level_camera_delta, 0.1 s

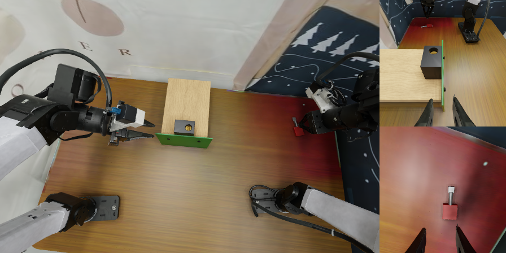R 390 529 163, -4 98 18, 98 0 20, 35. L -96 438 114, 88 47 -7, -8 -1 -100, 23. Camera 609, 2 96 27, 100 -2 0

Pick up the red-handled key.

R507504505498503501499 L500501500500500500502
